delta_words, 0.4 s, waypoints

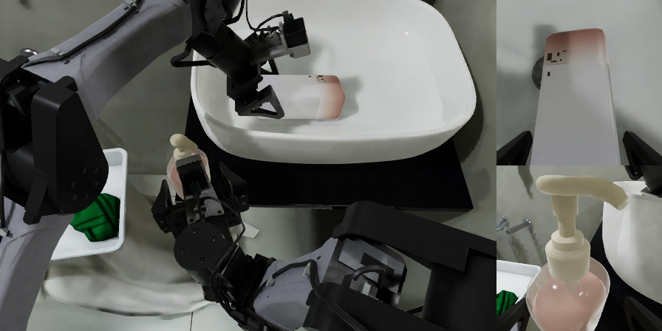R -95 498 261, -31 16 94, 95 -1 31, 91. L 39 468 413, 66 75 -2, 3 -5 -100, 91. Camera 554, -2 87 49, 100 2 0

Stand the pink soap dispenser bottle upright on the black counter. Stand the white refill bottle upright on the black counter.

R left 7 up 2 away 7 tipaway 1 ccw 1 tipleft 1 open 1 L right 1 down 8 near 1 tipnear 1 ccw 1 open 1
